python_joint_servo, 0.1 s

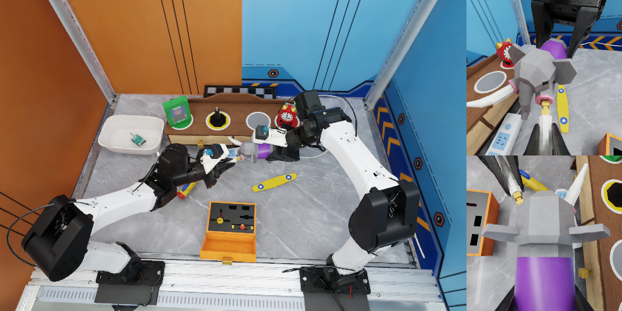R joints 17 95 86 -60 -33 -70, 327 -106 209, 13 61 -78, 99 1 17, 47. L joints -35 79 36 26 26 17, 291 12 197, 45 -85 -26, -89 -43 -15, 12. Camera -134 -26 905, 54 4 -84, 4 -100 -2
right.servo_j([0.290, 1.655, 1.501, -1.040, -0.573, -1.224])
right.gripper.move(0.047)
left.servo_j([-0.614, 1.371, 0.635, 0.456, 0.455, 0.291])
left.gripper.move(0.012)

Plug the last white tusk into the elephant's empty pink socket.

right.servo_j([0.290, 1.656, 1.501, -1.042, -0.572, -1.224])
right.gripper.move(0.000)
left.servo_j([-0.626, 1.394, 0.645, 0.469, 0.433, 0.283])
left.gripper.move(0.000)
